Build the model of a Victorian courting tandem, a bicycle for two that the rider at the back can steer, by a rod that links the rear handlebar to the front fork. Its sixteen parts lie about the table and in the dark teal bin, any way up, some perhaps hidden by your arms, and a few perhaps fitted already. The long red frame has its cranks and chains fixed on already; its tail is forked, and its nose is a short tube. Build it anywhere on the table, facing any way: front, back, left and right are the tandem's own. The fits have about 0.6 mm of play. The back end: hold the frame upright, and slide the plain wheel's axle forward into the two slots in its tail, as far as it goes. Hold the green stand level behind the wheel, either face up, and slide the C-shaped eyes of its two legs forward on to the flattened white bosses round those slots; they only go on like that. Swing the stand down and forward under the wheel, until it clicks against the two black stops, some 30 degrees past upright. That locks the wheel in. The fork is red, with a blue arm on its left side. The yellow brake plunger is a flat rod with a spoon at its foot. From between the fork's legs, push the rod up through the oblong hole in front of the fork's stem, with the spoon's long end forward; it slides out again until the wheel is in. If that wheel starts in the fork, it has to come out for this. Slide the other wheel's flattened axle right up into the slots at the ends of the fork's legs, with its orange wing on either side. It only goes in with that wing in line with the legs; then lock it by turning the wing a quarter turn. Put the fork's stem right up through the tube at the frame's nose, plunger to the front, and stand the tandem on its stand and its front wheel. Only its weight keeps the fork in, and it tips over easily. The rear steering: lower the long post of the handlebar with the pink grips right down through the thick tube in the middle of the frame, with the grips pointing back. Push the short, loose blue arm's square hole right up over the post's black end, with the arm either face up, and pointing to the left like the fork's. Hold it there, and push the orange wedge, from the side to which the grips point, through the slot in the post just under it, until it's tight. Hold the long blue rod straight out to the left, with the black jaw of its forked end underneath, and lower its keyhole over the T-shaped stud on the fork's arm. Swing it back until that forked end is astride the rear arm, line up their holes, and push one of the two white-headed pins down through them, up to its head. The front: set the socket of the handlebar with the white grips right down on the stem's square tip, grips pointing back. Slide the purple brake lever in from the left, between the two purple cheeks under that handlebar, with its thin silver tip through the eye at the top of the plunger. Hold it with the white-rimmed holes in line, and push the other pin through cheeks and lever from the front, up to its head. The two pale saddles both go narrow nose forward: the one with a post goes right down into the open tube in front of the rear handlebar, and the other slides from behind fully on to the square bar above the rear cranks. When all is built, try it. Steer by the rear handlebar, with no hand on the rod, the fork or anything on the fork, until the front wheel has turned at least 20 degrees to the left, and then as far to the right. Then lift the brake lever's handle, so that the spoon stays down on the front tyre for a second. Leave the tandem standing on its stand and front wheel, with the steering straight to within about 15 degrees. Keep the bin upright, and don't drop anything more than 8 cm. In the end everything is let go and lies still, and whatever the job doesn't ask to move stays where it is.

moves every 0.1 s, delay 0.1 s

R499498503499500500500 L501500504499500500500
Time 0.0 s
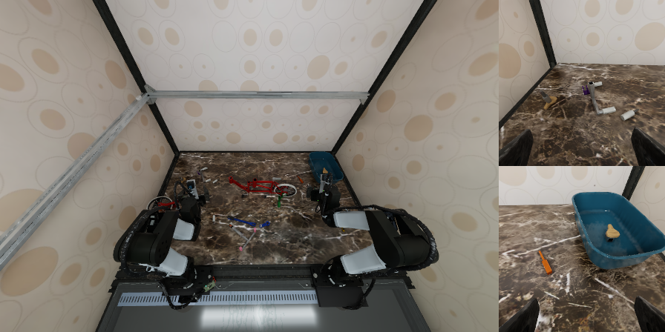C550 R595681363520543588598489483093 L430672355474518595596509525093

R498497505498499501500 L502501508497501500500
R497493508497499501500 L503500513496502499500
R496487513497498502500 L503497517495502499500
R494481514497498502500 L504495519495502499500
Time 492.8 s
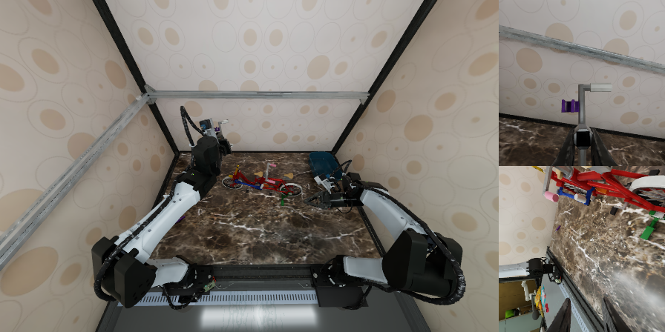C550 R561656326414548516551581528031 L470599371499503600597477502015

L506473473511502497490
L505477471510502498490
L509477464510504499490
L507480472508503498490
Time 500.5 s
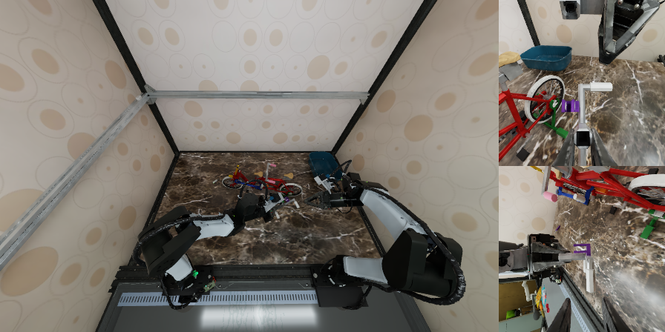C550 R561656326414548516551581528031 L538661326590524537536509407016

L505491504
L502495503
L501499502
hold
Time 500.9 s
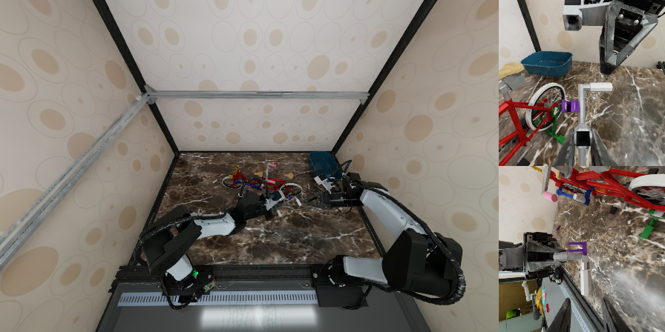C550 R561656326414548516551581528031 L539659327590521537536508407016

hold
hold
hold
R496503501
R492505501
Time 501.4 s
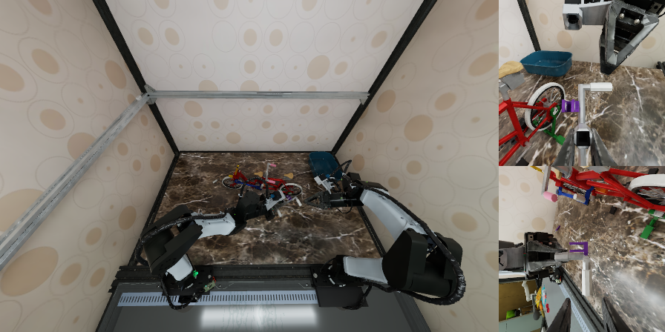C550 R561656326414548516551581528031 L540659327590521537536508407016

R488507502
R488505503
R491502505
R494501506
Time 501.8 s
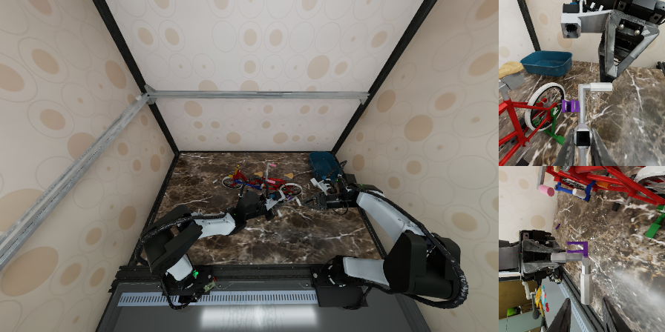C550 R558659325414548515550582528031 L540659327590521537536508407016

R495501506
R494502505
R494502504
R493502504
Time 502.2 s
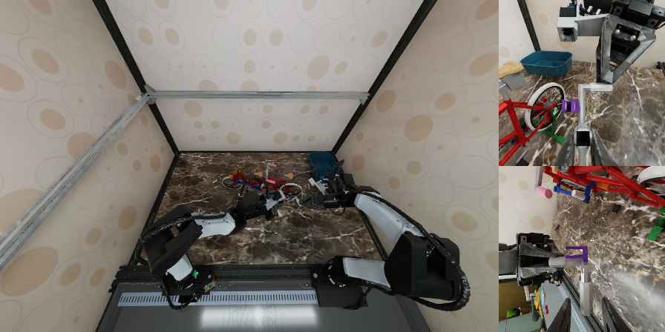C550 R556660326414548515551582528031 L540659327590521537536508407016

R494501505
R496500505
R498499504
R499498503
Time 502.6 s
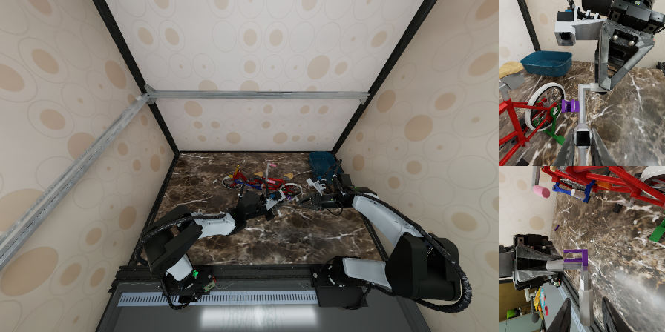C550 R554661327414548515551582527031 L540659327590521537536508407016

R499498503
R499498502
R499498502
R499498502
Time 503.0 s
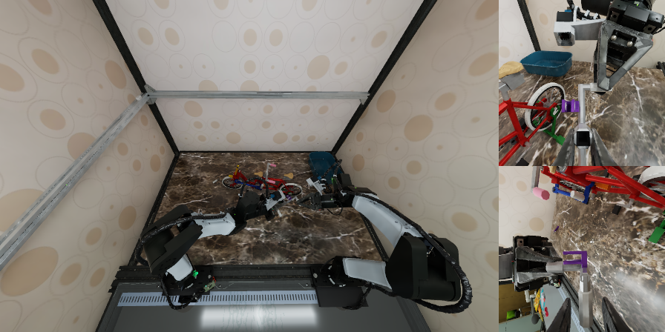C550 R554661327414548516551582527031 L540659327590521537536508407016

hold
hold
hold
hold
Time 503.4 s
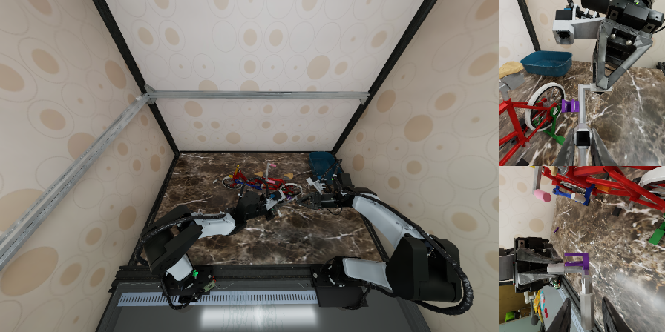C550 R554660327414548517551581527031 L540659327590521537536508407016

hold
R500500500500500500469
R500500500500500500469
R500500500500500500488
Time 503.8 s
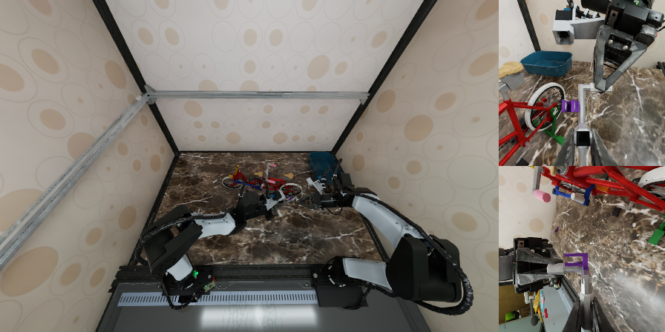C550 R554660327414549517551581527012 L540659327590521537536508407016

R500499499500499500489
R500500499500499500489
R500499499500499500489
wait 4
L499500499500500501514
L499500500
hold
R500499503 L499501500500499501491
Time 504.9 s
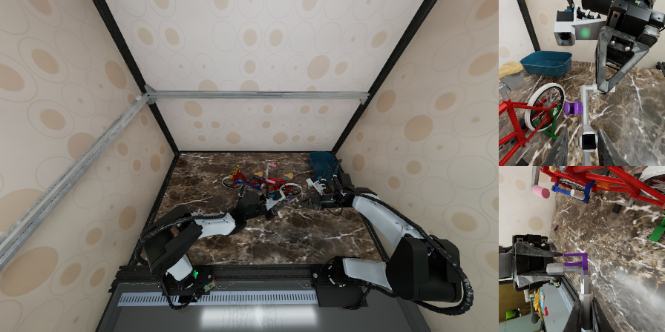C550 R554661326414549515551581527011 L540659327591521537536508407028

R500499504 L499501499500500501491
R500499504 L498501500500499501494
R500499503 L498501501
R500499503 L498500501
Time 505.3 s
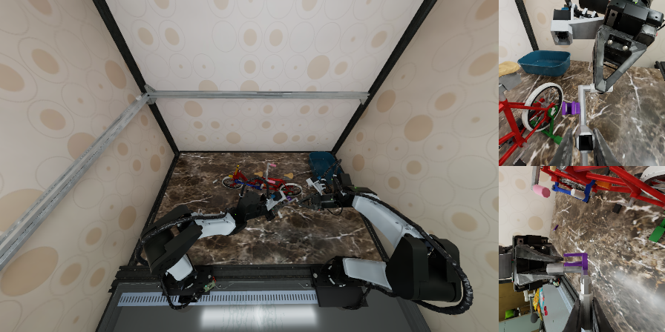C550 R554661327414549515551581528011 L540659327591522536535508407020

R500499503 L498499501
R500499502 L499498501
L499498500
L499499500501500499519
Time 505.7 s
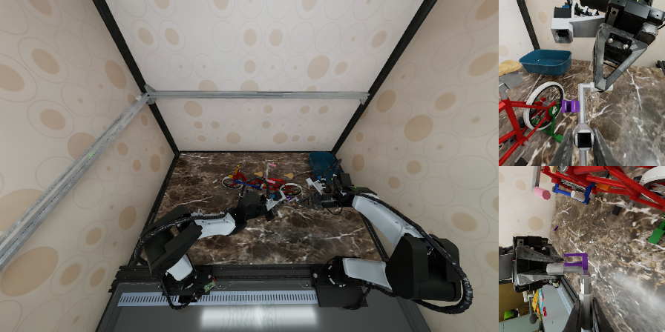C550 R554660327414549516552581528011 L540659327590522537536508407020

L499500500501500499519
L500501500500500500511
L500501499
L500500500
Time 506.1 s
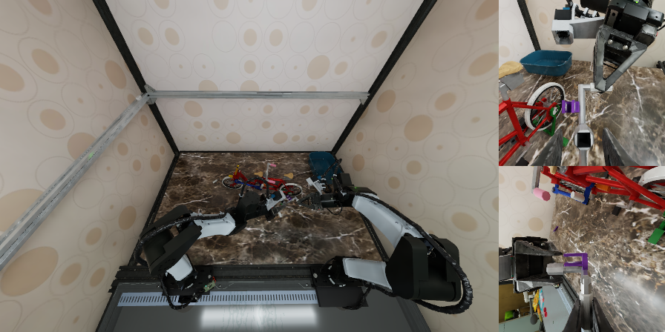C550 R554660327414549516552581528011 L540659327590522537536508407038

hold
L497500498
L493499497
L489498495
L487498495
L487499495
L489501495
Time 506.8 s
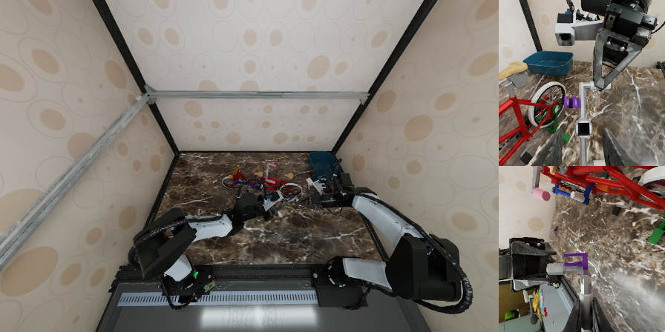C550 R554660327414549516552581528011 L537658326590521538537509408038

L491502495
L491502494
L491503493
L491504492498502501500
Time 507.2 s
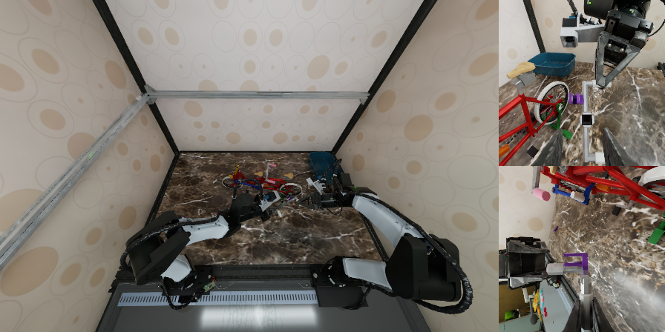C550 R554660327414549516552581528011 L533656326590520540538509408038

L494506493498503502500
L497507495498503502500
L499507496498503502500
L499508496498502502500
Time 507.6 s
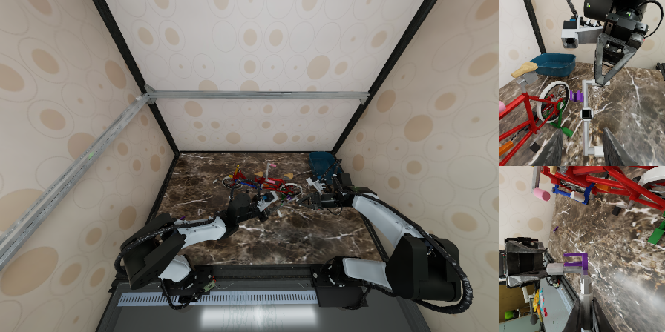C550 R554660327414549516552581528011 L532655325590519539538510408038

L499508496498502502500
L499508496498502502500
L500507496498502502500
L500505498
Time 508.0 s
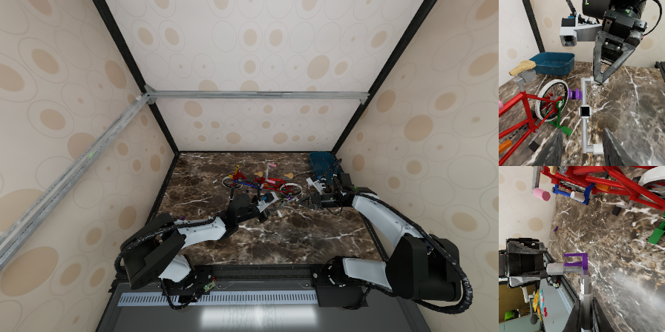C550 R554660327414549516552581528011 L532656324590520538537509408038

L500503499
hold
hold
hold
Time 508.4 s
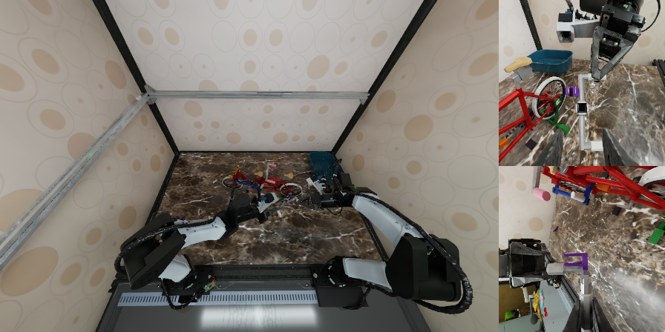C550 R554660327414549516551581528011 L532657324590522537536509407038

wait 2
R501492506502500500490 L493499507500498499500
R503483512503500500490 L486499513500496499500
R506472519506500499490 L476498521500494500500
R507468521507500499490 L471496523501493499500
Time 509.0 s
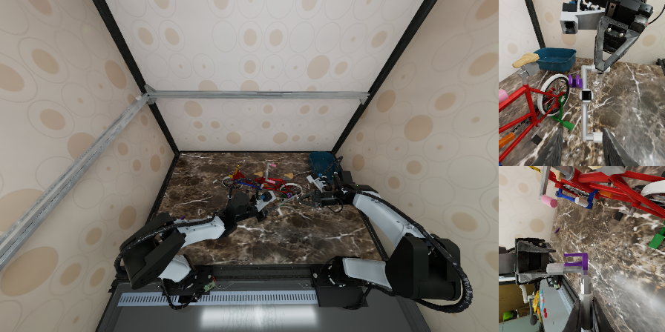C550 R554655331414548518551580531011 L528658328588523541540508409038

R507477515505500499490 L477494517501495499500
R508477513505500499490 L476497515501495499500
R509475513505500499490 L475498515500495500500
R510468517507500498490 L468498519500493500500
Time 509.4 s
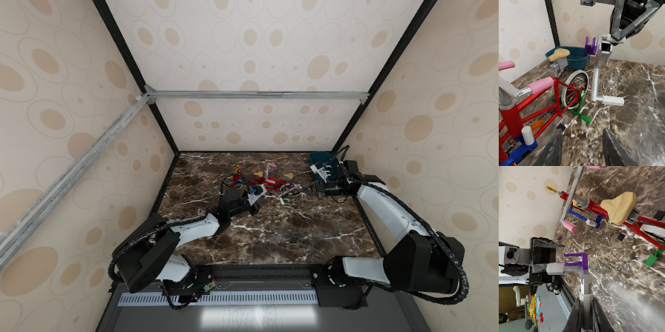C550 R557645337415547522552577537011 L519657335585522548547508412038

R511463517509500498490 L465497519501492500500
R511464514509499498490 L465498517501493500500
R511465513508499498490 L465500516500493500500
R508477508505499498490 L476500510500496500500
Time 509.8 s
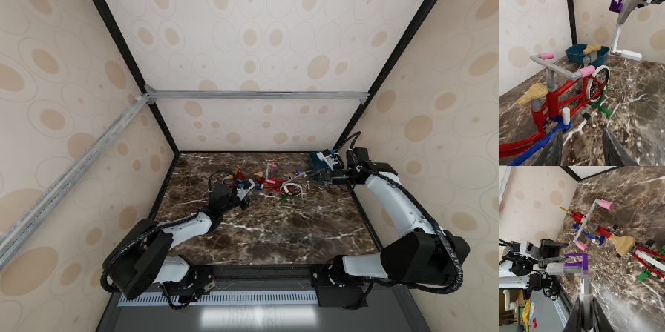C550 R560631344416546528554571546011 L506656342579521557557509418038

R508477507506499497490 L475500508500495500500
R509476507508499495490 L471500508500495500500
R511469512511499494490 L462500512500492500500
R509474514513498492490 L459499512500492500500
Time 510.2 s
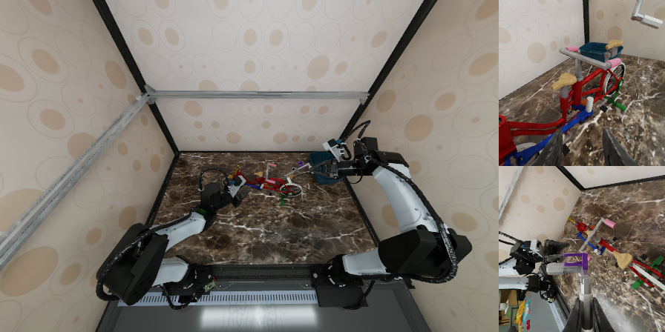C550 R562621347416545532555564554011 L495655347574520564564509423038

R507484514512498490490 L460500509500492500500
R506493513511498489490 L461501507500492500500
R505499516512498486490 L461502505500492500500
R504502519514498484490 L460502504499492500500
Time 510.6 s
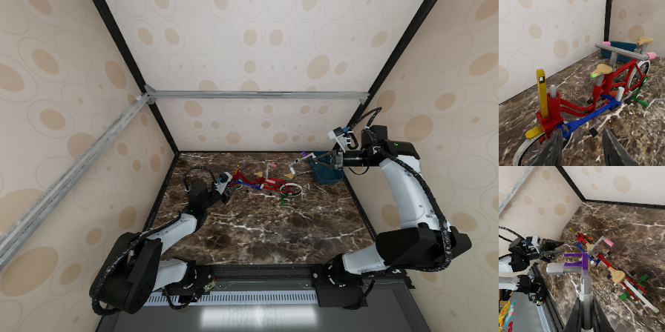C550 R563613351418545536556552564011 L481655351566520572572510432038

R502504518513498485490 L466502502499494500500
R500508522515497483490 L467502500500494500500
R499509528518497481490 L467503499499494500500
R496511534521497479490 L468504498499493500500
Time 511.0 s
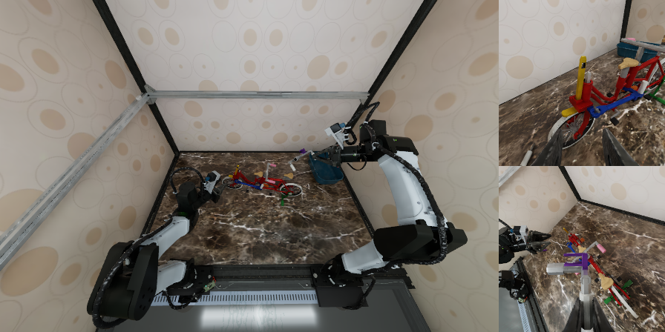C550 R562613355421549537558537573011 L467655352558519579579510440038

R495512537523497478490 L472502497500494500500
R494512539525498478490 L485503496
R493512541526498478490 L495503497
R490512543527498478490 L502503498
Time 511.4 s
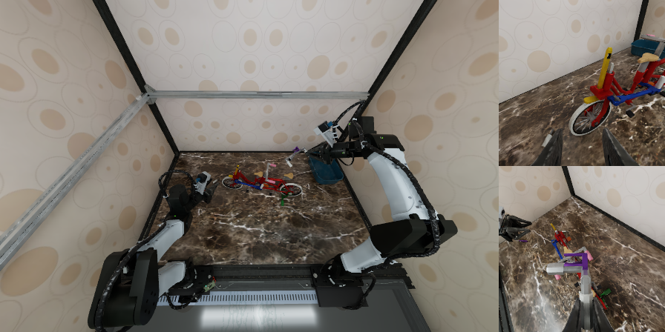C550 R557616363427554542556512582011 L460655352553519583583510445038

R488515543526499478490 L502502499
R487518542525500480490 L502503499
R489517539523501482490 L502502499
R492513536521503484490 L501502499
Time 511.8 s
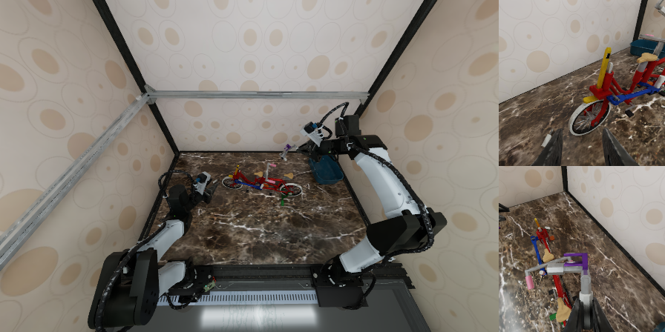C550 R550620370432556548550486586011 L460655352553519582582510444038

R499507530516504488490 L501502499
R500506526514504490490 L501502499
R500506523513505491490
R497507521512504492490
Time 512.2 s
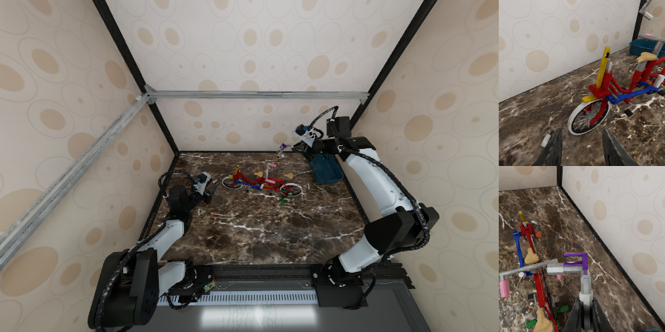C550 R548621375436555553547474584011 L460655351554519582582510444038

R496507519511504493490
R498504520511504493490
R499504520511505493490
R499505520511504493490
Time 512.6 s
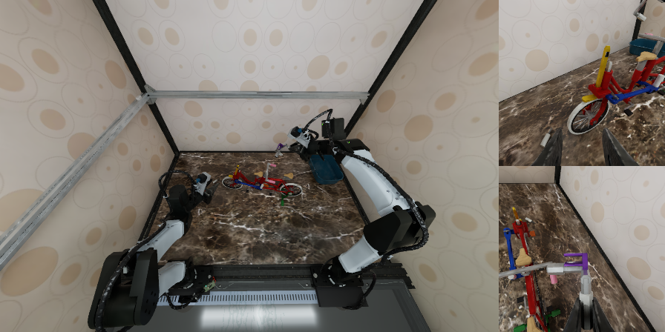C550 R545623377437555556545466583011 L460655351554519582582510444038

R499506518509504494490
R502504517508505495490
R503503515507505496490
R504502513506505497490
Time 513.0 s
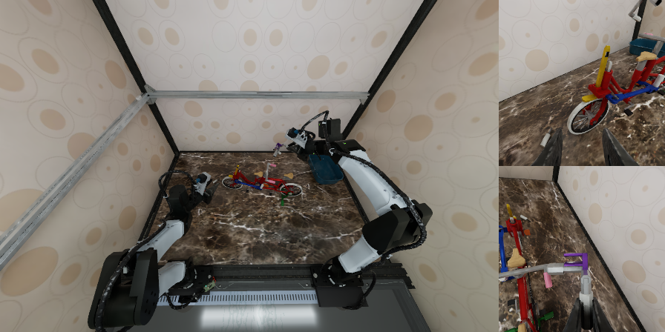C550 R543623378439554558543461582011 L460655351554519582582510444038

R504502512505505497490
R504502512505505498490
R504502512505505498490
R504501510504505498490
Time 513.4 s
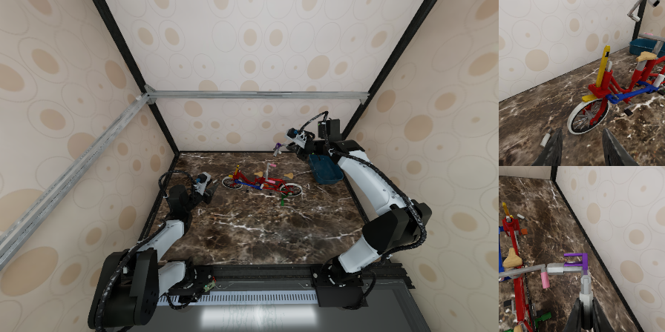C550 R543624379440554559543460581011 L460655351554519582582510444038

R503498508503504499490
R502497505502502499490
R501499503
hold
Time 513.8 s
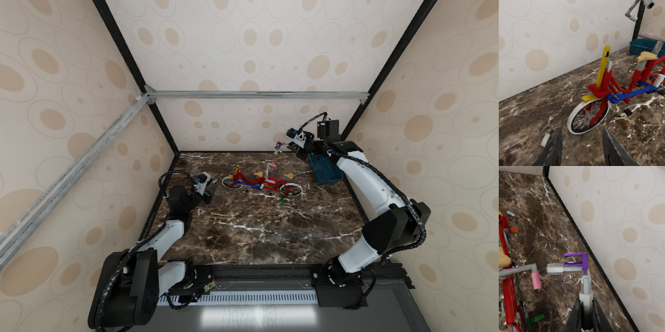C550 R544624381443553563545456578011 L460655351554519582582510444038

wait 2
R500497499
R500497499
R500497499
R500497499
R500497499
R500497499
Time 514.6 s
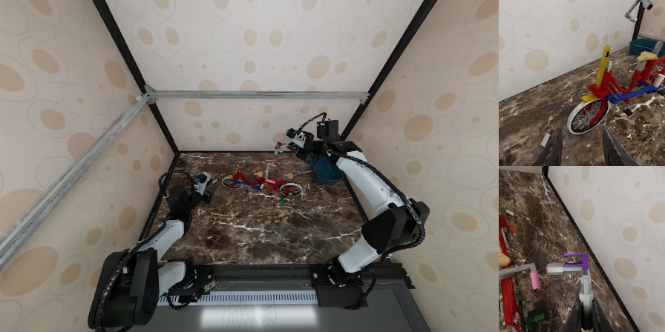C550 R544625382443553563545456578011 L460655351554519582582510444038

hold
hold
hold
hold
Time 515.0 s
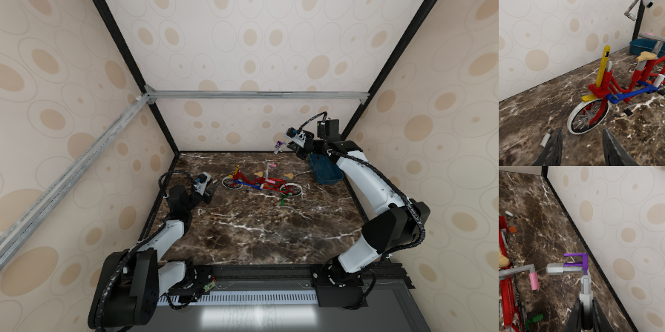C550 R544624382443553563545456578011 L460655351554519582582510444038

hold
R488504505507499496490
R476507511514498492490
R465510515521498489490
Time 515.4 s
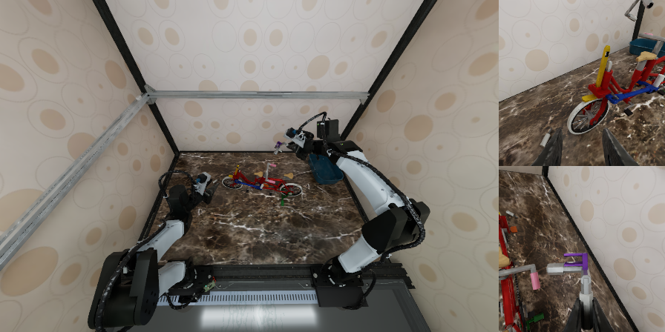C550 R543624382443552563544454577011 L460655351554519582582510444038

R462514517524499487490
R464513518527502486490
R465508518529503487490
R465503513531505488490
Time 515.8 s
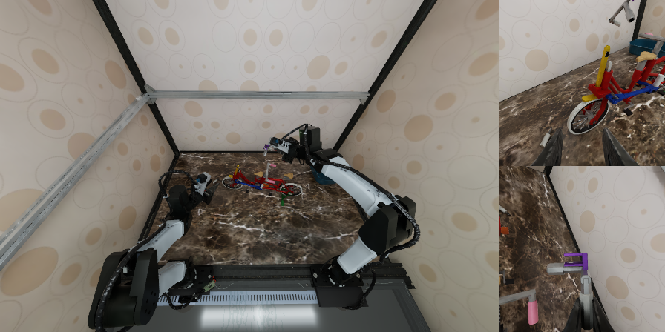C550 R528629383444546569533436570011 L460655351554519582582510444038

R464499509532506489490
R466496502532508491490
R467494497533509493490
R481491499526509496490
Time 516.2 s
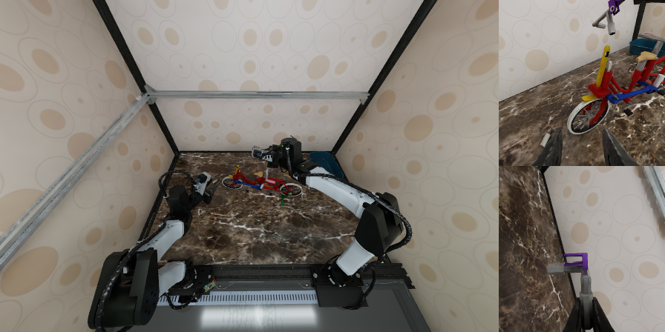C550 R513633381447534578523418552011 L460655351554519582582510444038

R485489495525510498490
R486486489526511499490
R490488489523511500490
R487490479522510500490
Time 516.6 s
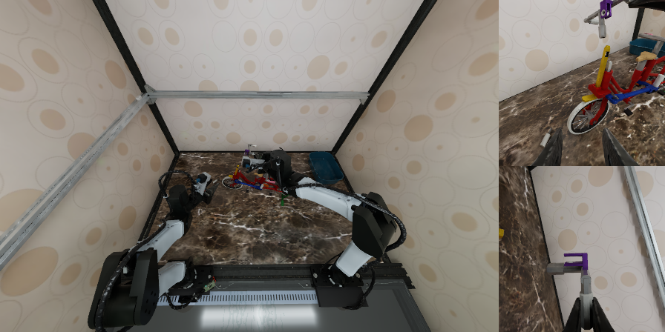C550 R503634375451518585519407531011 L460655351554519582582510444038

R490490475522512501490
R498490482518512502490
R500491479517512503490
R504491477517512505490
